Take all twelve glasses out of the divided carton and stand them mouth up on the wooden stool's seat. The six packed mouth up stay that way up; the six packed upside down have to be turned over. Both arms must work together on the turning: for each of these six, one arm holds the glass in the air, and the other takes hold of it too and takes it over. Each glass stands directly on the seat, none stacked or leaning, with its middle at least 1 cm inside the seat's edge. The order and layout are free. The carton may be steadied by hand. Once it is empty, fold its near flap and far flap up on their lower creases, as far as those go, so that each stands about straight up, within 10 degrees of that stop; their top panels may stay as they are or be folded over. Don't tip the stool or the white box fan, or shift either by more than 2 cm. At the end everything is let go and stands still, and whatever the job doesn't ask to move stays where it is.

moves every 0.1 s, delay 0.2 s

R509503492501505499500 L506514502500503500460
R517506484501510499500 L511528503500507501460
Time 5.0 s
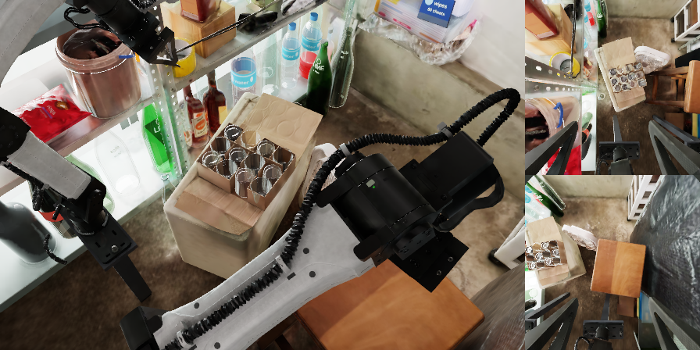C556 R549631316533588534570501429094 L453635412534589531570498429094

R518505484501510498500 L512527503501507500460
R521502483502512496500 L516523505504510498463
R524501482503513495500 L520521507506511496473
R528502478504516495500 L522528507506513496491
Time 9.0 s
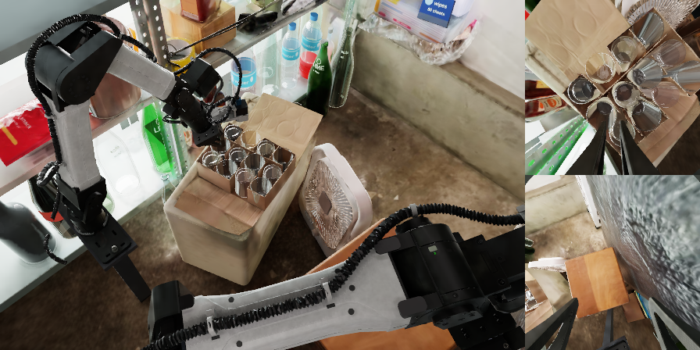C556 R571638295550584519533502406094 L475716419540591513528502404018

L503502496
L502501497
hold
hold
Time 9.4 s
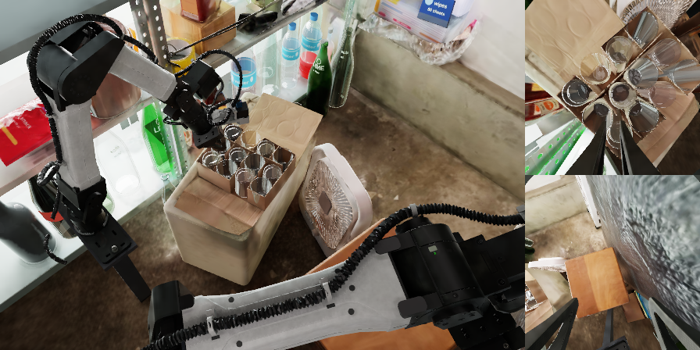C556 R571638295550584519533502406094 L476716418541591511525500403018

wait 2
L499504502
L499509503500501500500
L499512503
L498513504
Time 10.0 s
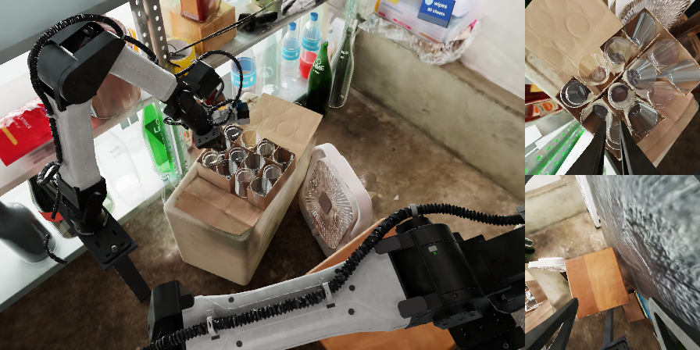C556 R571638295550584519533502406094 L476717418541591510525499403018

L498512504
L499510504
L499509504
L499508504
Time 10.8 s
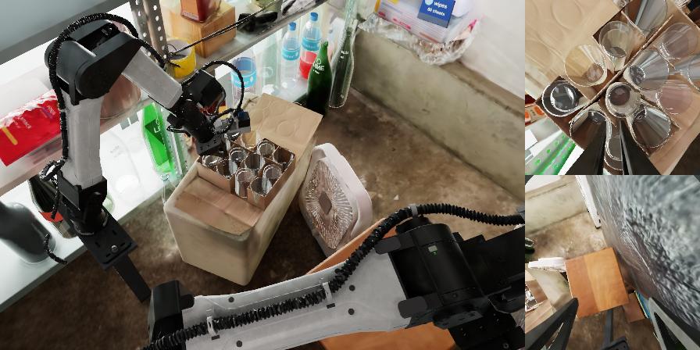C556 R571638295550584519533502406094 L477724418541591509523499403018

L497501503
L497501503
L497501503
L497501502
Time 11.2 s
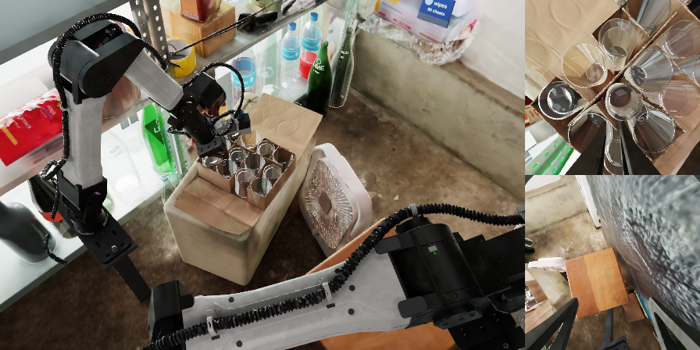C556 R571638295550584519533502406094 L477725418542590509522499403018

L497501502
L497501501
L497501501
L498501500
L498501499
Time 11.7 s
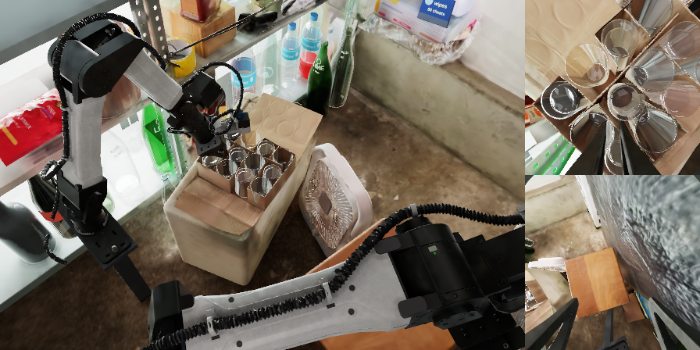C556 R571638295550584519533502406094 L477725418542590510523500403018

L498501499
L498501499
L498501499
L498501499
L498501499
L498501499
L498501499
L498501499500500501482
L498501499500500501482
L499501500500500501495
L499501500500500501495
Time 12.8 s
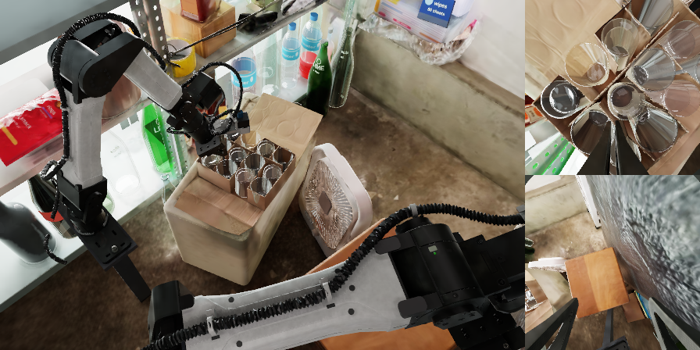C556 R571638295550584519533502406094 L476725418542590509523499403006

L499501500500500501495
L500491501
L501481502
L502469503
L502457503
L506446507502500498495
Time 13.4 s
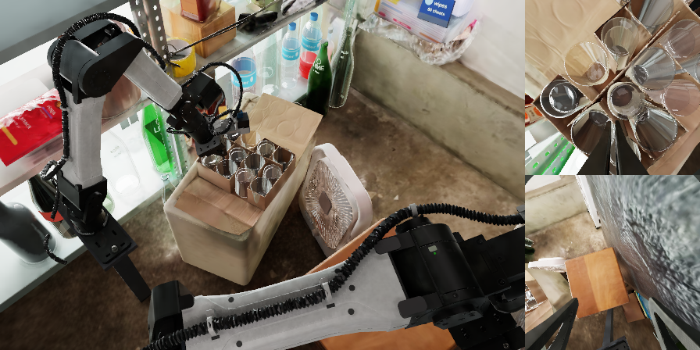C556 R571638295550584519533502406094 L476725418541591509523499403006

L509441508503500496495
L509437504503501497495
L509433501503501497495
L516429485503503496495
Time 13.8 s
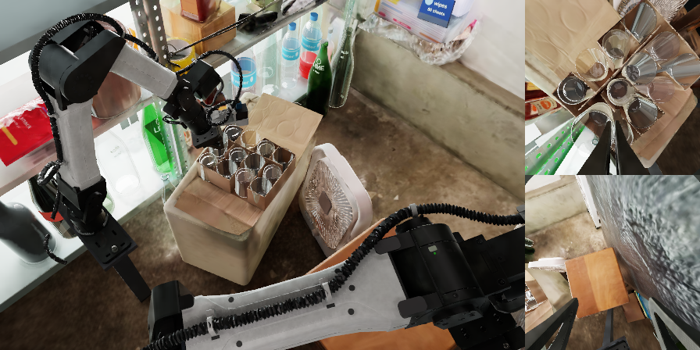C556 R571638295550584519533502406094 L475715417539592507523498403006

L524428470503505496495
L528441459502506496495
L528453458500505497495
L525463462500503497495
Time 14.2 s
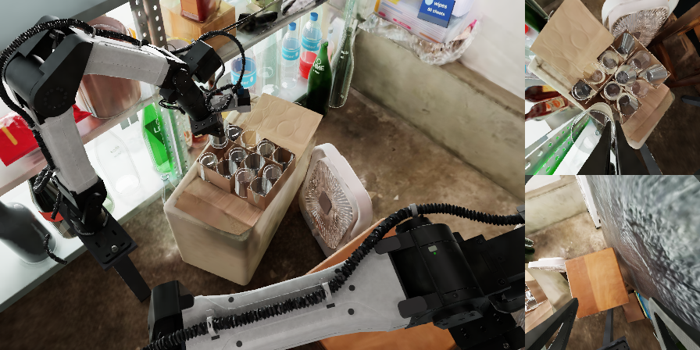C556 R571638295550584519533502406094 L478699412539592507519500402006

L519469476501500497495
L523468476502500495495
L526466475503501493495
L531464468504502492495
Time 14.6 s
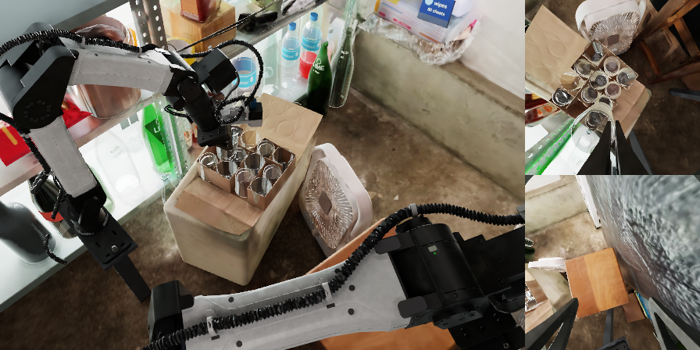C556 R571638295550584519533502406094 L482695399536593502511498401006

L528465475504501492495
L529466475503501492495
L530468474503501492495
L532469468503502492495
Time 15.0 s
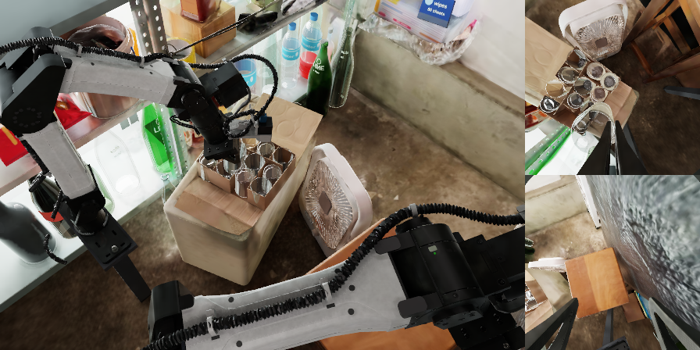C556 R571638295550584519533502406094 L487693388536593500505498400006

L529471473502501491495
L528472474501500492495
L530472472501500492495
L534472467502501492495
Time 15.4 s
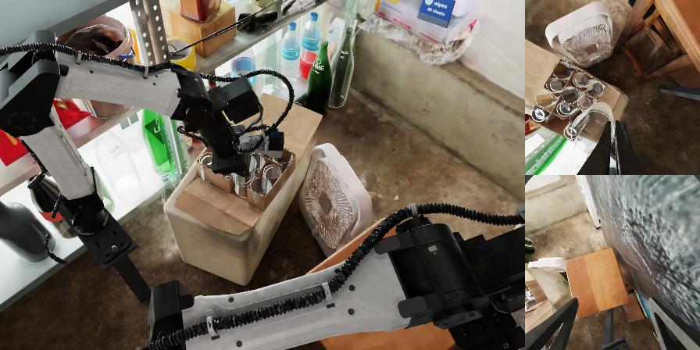C556 R571638295550584519533502406094 L493691378536593498500499400006

L530475470501501492495
L529479471500501494495
L529481470500500494495
L533479465500501494495
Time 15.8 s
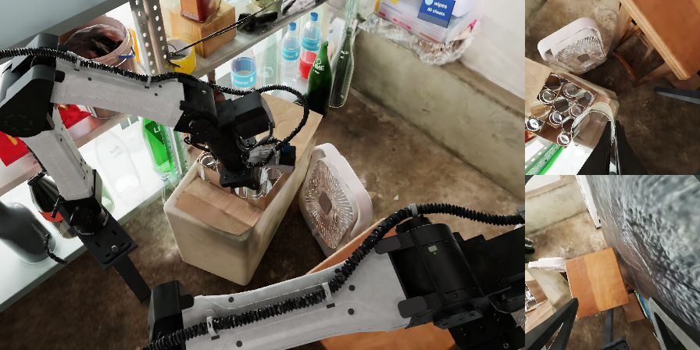C556 R571638295550584519533502406094 L498688368538593498494500400006

L529479469500502493495
L529478470499501493495
L530479468500501494495
L533478463500502494495
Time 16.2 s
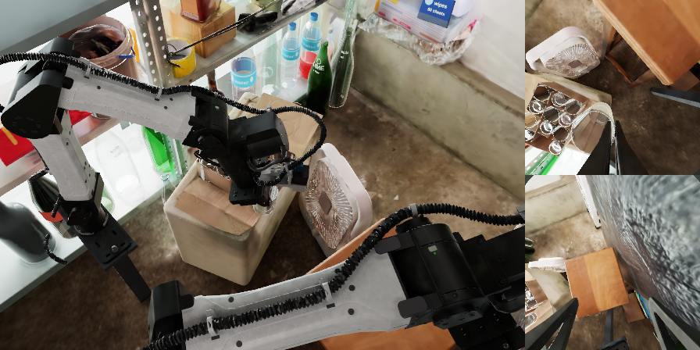C556 R571638295550584519533502406094 L504688358537593496489500401006

L528479466499502494495
L526480467499501494495
L527480467499501494495
L531479462499501494495
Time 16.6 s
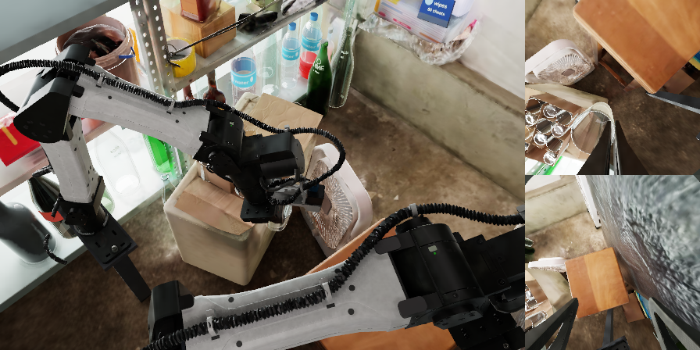C556 R571638295550584519533502406094 L510687347537593494484500401006

L527480465499502494495
L526480465499502495495
L526480464499501495495
L530479459499502495495
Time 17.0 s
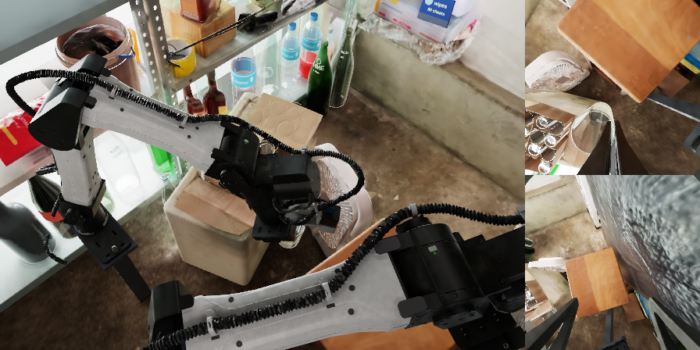C556 R571638295550584519533502406094 L515686337537592493479501402006

L524481464498502495495
L523481464498502495495
L523482464498502496495
L528481458498503495495
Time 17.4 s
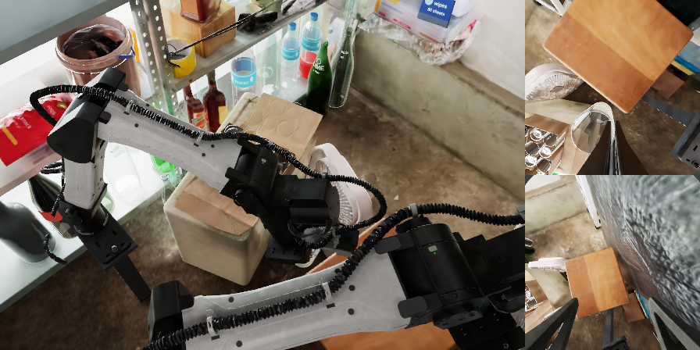C556 R571638295550584519533502406094 L522685327537592491474501403006

L522482462498502495495
L520484462498502496495
L521485462499502496495
L526486459499503496495
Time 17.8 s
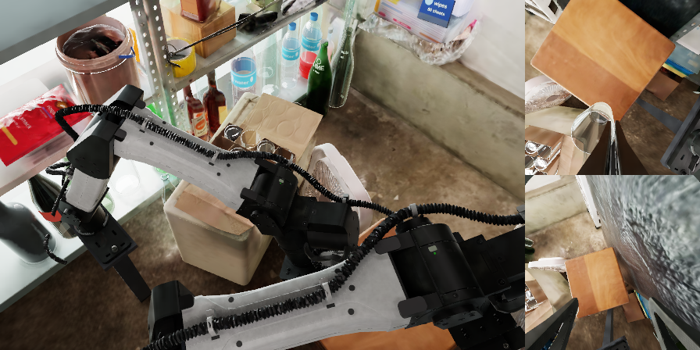C556 R571638295550584519533502406094 L527684316537592489469501405006

L524491457498503496495
L520495459498503497495
L513494471498501497495
L509499480498500497495
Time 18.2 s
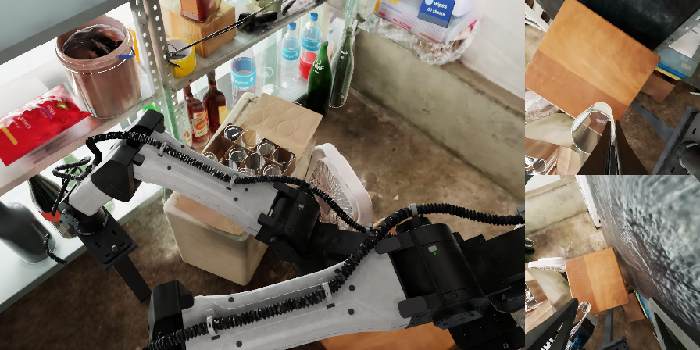C556 R571638295550584519533502406094 L534685305537592487465501407006

L506502486498499497495
L508504487498499496495
L508505487498499496495
L508506487498499495495
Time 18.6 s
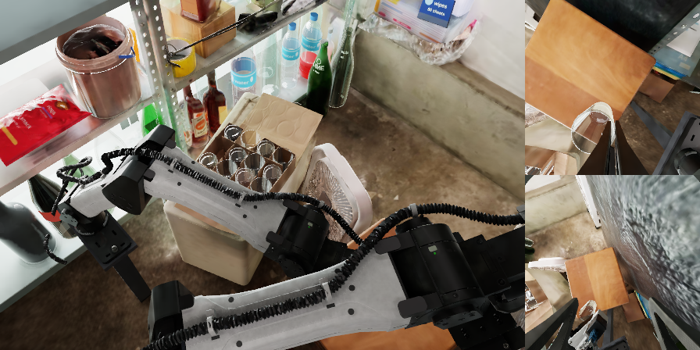C556 R571638295550584519533502406094 L535688301535593487463501407006

L509505487497499494495
L511502487497499493495
L512499487497499493495
L513497486496499492495
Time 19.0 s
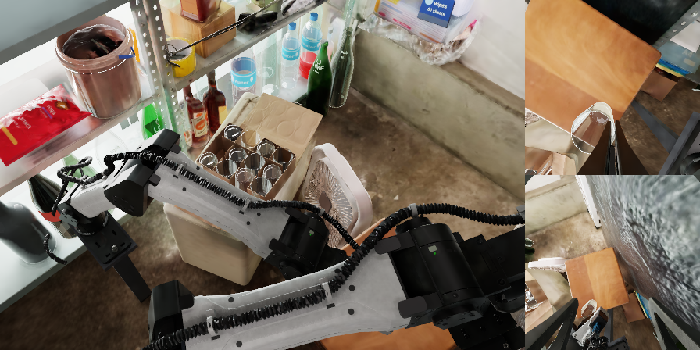C556 R571638295550584519533502406094 L534693301533594488462501407006

L512499487497499493495
L511501488497499494495
L511496487497499493495
L511494487497499493495
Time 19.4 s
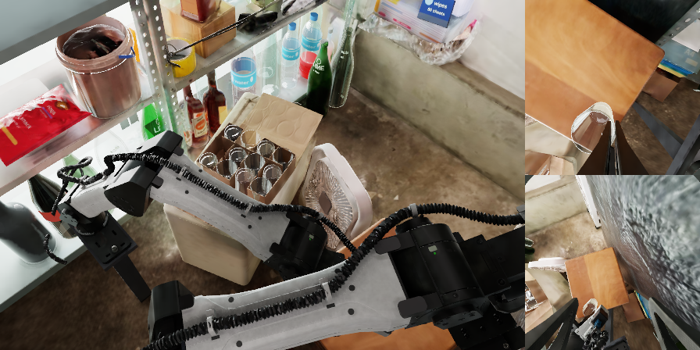C556 R571638295550584519533502406094 L535696301534593487462501407006

L511492488497499493495
L510492488497499494495
L510492488497499494495
L510492488497499494495
L510492488497499494495
L508494492498499495495
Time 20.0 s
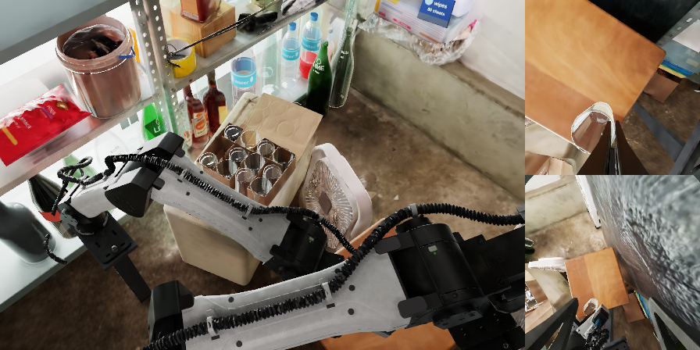C556 R571638295550584519533502406094 L535696301535593487463501407006

L505495496498499497495
L504497500
L502498501
L500499502
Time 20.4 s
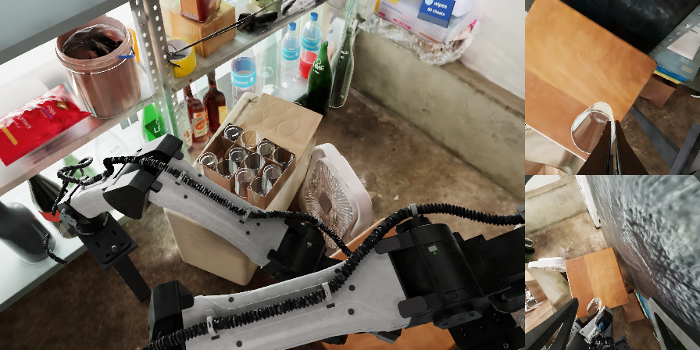C556 R571638295550584519533502406094 L537695298539591485463501407006

L500499502
L500499502
hold
L499499496
L499499491
L499501492
L500503494
L500504494
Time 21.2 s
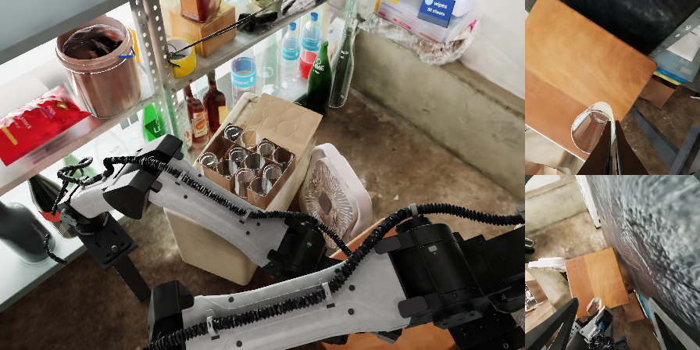C556 R571638295550584519533502406094 L537695297539591485464500407006

L501504496
L501504496500500500514
L500504497501500500513
L500504497501500500510
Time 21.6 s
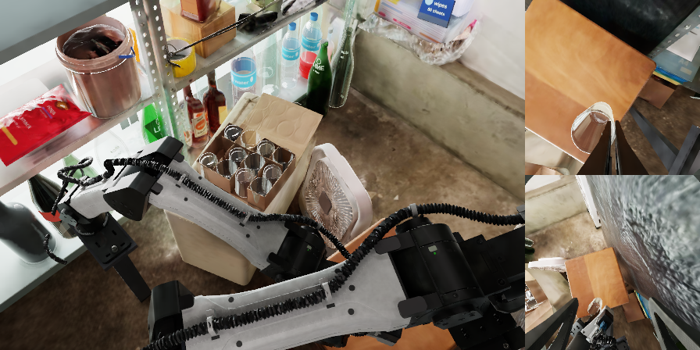C556 R571638295550584519533502406094 L537696297539591485464500407006

L499504497
L499504497
L498504497
L498489497
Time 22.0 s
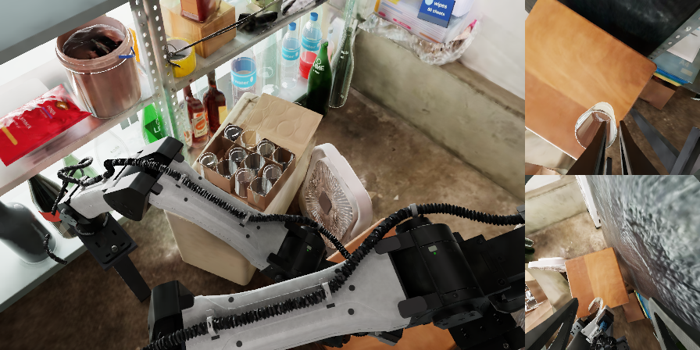C556 R571638295550584519533502406094 L538695297540590485464501407017

L499471498
L494457514500499501500
L486453532500496502500
L476468547502495505500
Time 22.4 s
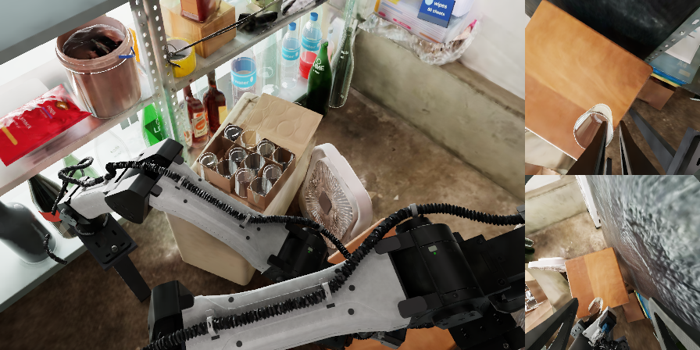C556 R571638295550584519533502406094 L539692295542590484464501407017

L474471556501493504500
L477473558500493501500
L483478541499496500500
L486482535499497498500
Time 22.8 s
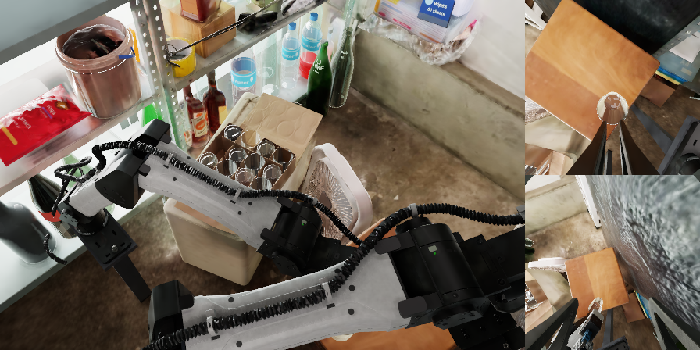C556 R571638295550584519533502406094 L535687306539592488469501405017

L488484534498498497500
L484486541498497497500
L491481534498498496500
L493479533497498495500
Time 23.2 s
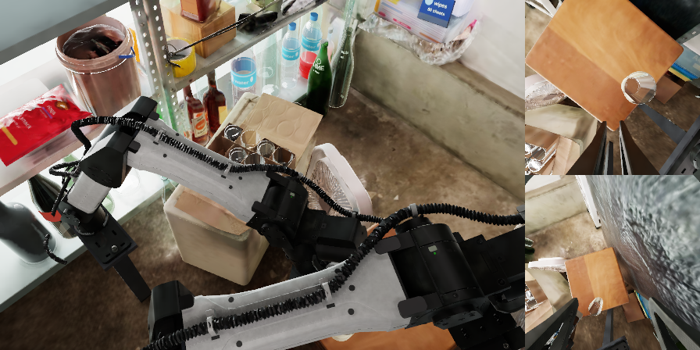C556 R571638295550584519533502406094 L529689318536593492475502403017

L491481533498499494500
L485487539498498496500
L489485531498499496500
L491484531497499495500
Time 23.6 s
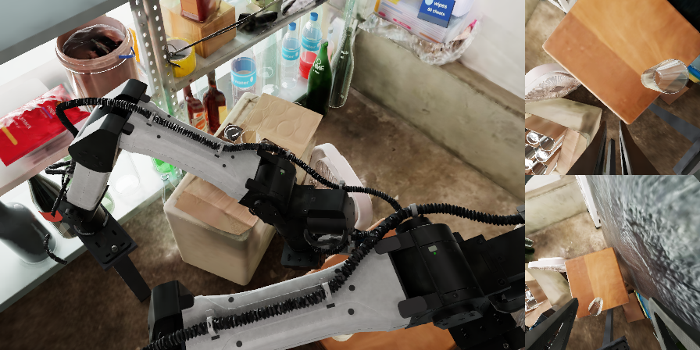C556 R571638295550584519533502406094 L526689329536593495481502402017

L490486530497500495500
L485489537497499496500
L489486529497499496500
L490486529497499495500
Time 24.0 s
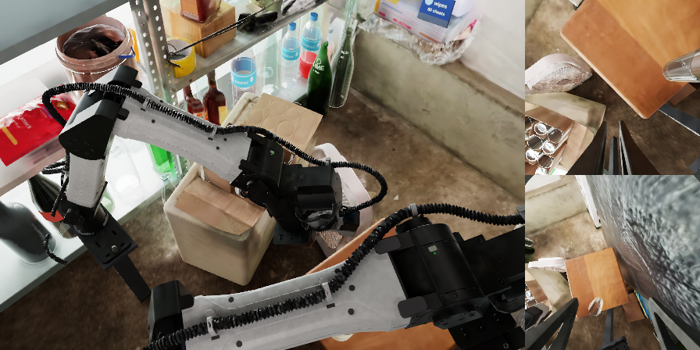C556 R571638295550584519533502406094 L523691340536593498486503401017

L489487529497500495500
L485489535497500496500
L488488529498500496500
L489488529498500496500
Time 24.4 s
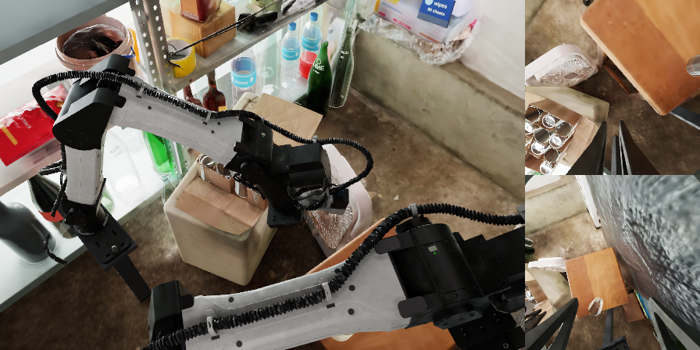C556 R571638295550584519533502406094 L520692351536593499492502400017

L488489528498500496500
L485491534497500496500
L487489527498500496500
L487489528498500495500
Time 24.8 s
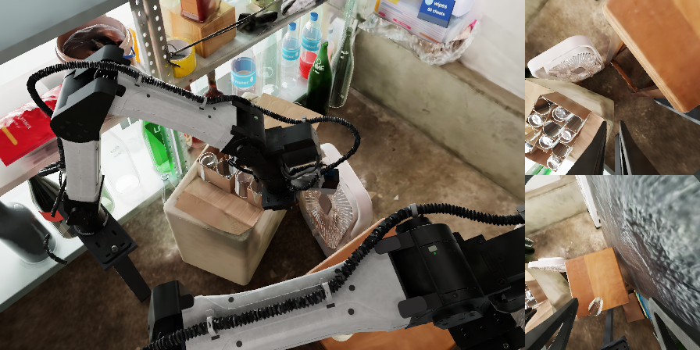C556 R571638295550584519533502406094 L517694362536593501497502400017

L488489527498500495500
L485491533498500495500
L489490527498500496500
L488490527498500496500
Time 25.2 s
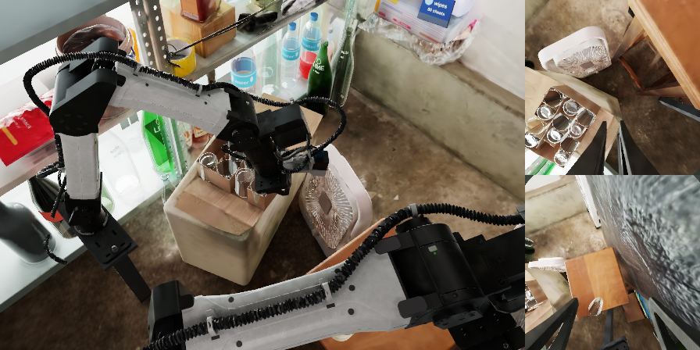C556 R571638295550584519533502406094 L513696373536593503502502400017

L488491527498501496500
L485493532498500496500
L487493526498500496500
L487495525498501497500
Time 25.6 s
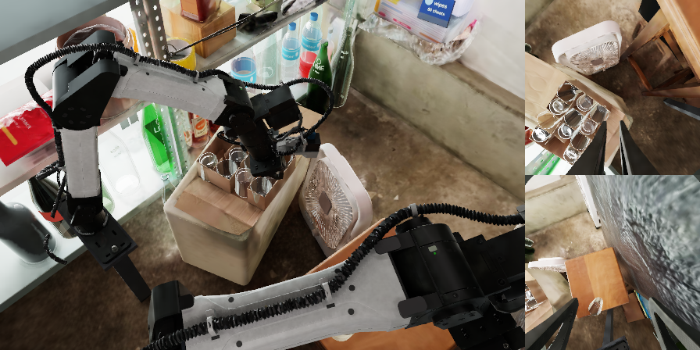C556 R571638295550584519533502406094 L510697384536593505507502400017

L488496525498501497500
L485499531498500497500
L487499525498500497500
L488503525498500498500
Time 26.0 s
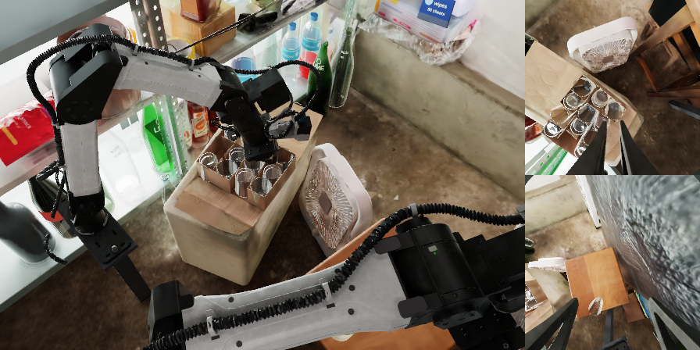C556 R571638295550584519533502406094 L506697395536593507512502401017

L488508524497501499500
L486512530497500499500
L488508525497501499500
L491507526498501498500
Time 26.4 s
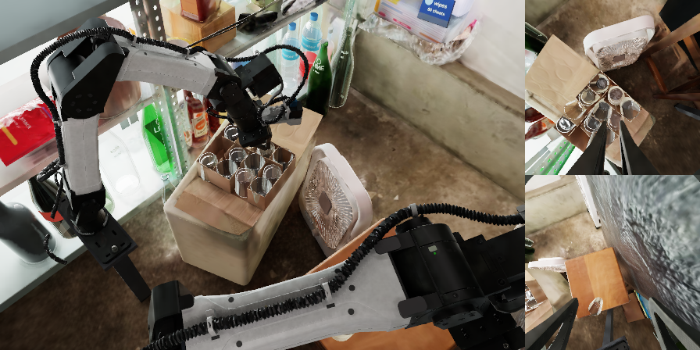C556 R571638295550584519533502406094 L503699405536593509517503402017

L494507526498501497500
L494510533498500496500
L495505527499500496500
L497510521499501496500
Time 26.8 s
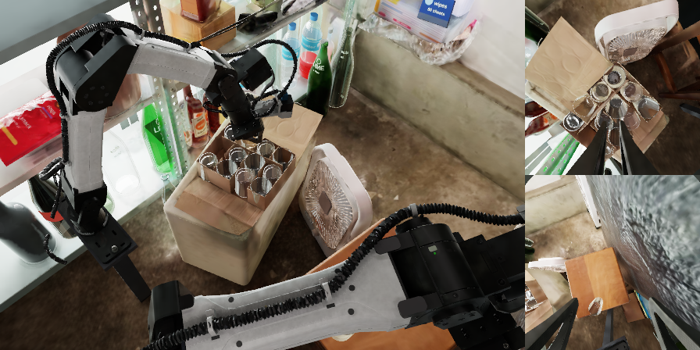C556 R571638295550584519533502406094 L498704414533594509522502402017

L501513514499503496500
L502518513499503496500
L500518512499502496500
L500509510499502496500
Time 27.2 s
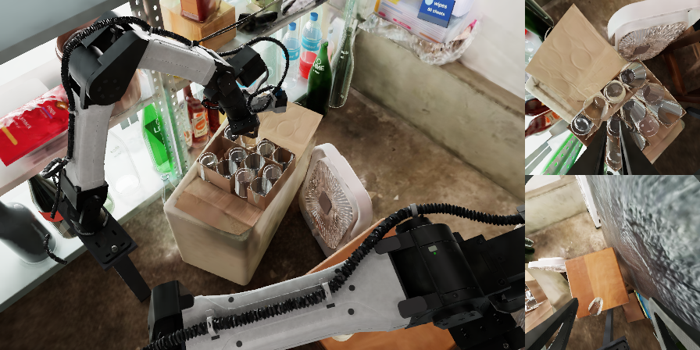C556 R571638295550584519533502406094 L496710421533594510525502403017

L501507505499503496500
L501508500498503496500
L500510497498503497500
L499511496497503497500
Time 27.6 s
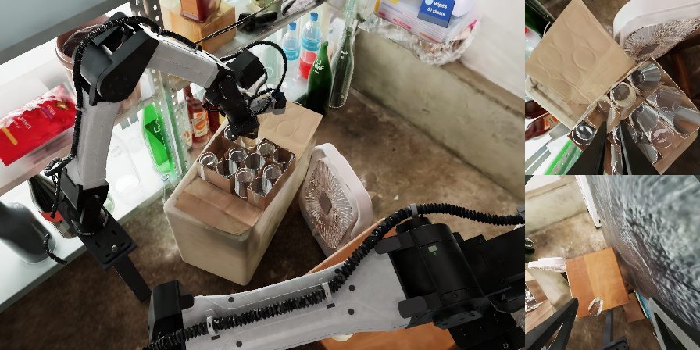C556 R571638295550584519533502406094 L496714425534593512526503403017

L497512495497503498500
L496512494496503498500
L496512494496503498500
L496510494496503498500
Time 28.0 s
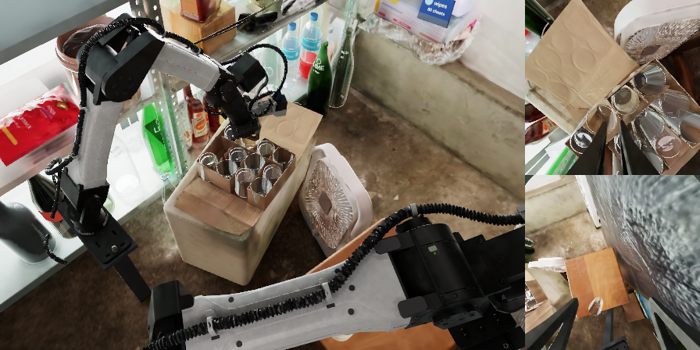C556 R571638295550584519533502406094 L497717426535593513526504403017

L496508494497503499500
L495505494497503499500
L495503494497503499500
L495503494496503499500
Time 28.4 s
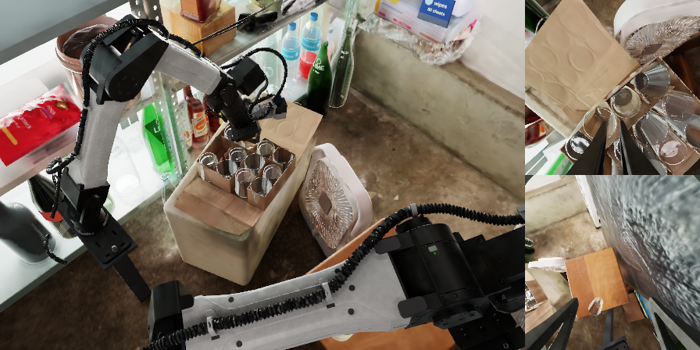C556 R571638295550584519533502406094 L497719426535593512526503403017

L495503494496503499500
L494503494496503499500
L495503494497502499500
L496502495497502500500
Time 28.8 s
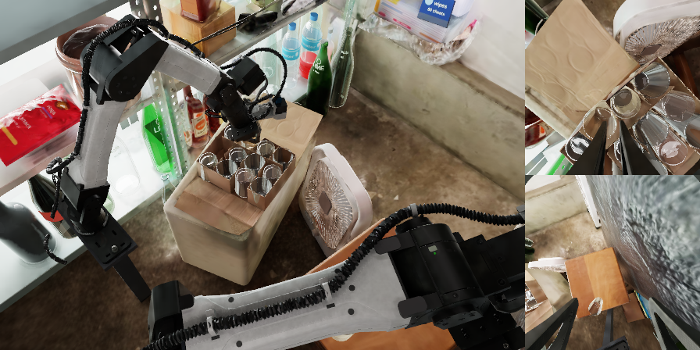C556 R571638295550584519533502406094 L497720425536593512525503403017

L500499498
L501498500
L500498500
L500498501
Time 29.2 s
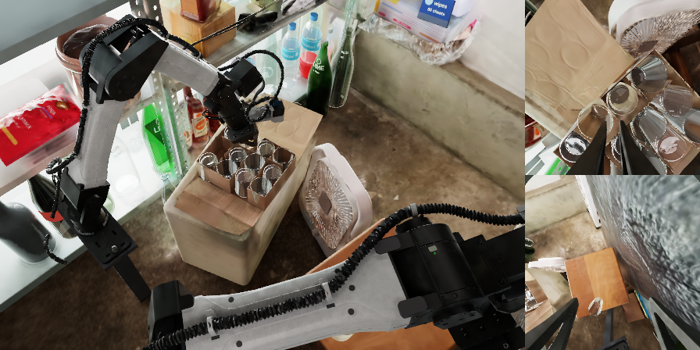C556 R571638295550584519533502406094 L496721424537593509523500403017

L500498501
L500498501
hold
L501498501
L501498501
hold
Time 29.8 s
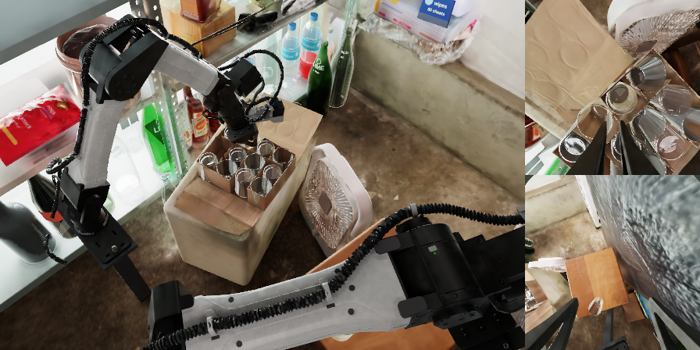C556 R571638295550584519533502406094 L495721424536593508522500403017

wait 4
L499502502
L498504503
L498508503
L498511503
L499513502
